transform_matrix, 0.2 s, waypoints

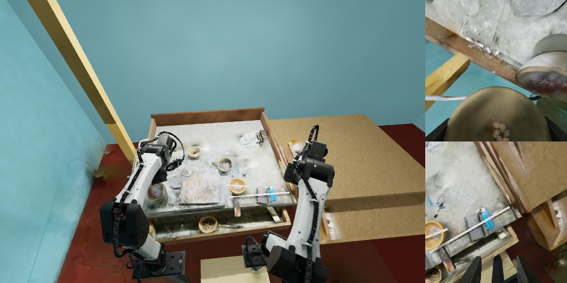R 209 -350 264, 42 -24 -87, -50 -87 0, 36. L 333 254 197, 27 45 -85, -86 -28 -42, 84. Camera -128 5 878, 68 -5 -73, -8 -100 -1
right matrix: 0.758 -0.498 0.421 0.209 -0.434 -0.867 -0.243 -0.350 0.486 0.002 -0.874 0.264; gripper: 0.036
left matrix: 0.429 -0.862 0.271 0.333 -0.848 -0.280 0.451 0.254 -0.313 -0.423 -0.850 0.197; gripper: 0.084

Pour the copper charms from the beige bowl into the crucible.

right matrix: 0.754 -0.500 0.426 0.208 -0.434 -0.866 -0.247 -0.350 0.493 0.001 -0.870 0.266
left matrix: 0.144 -0.976 0.164 0.294 -0.903 -0.061 0.426 0.264 -0.406 -0.209 -0.890 0.209; gripper: 0.067
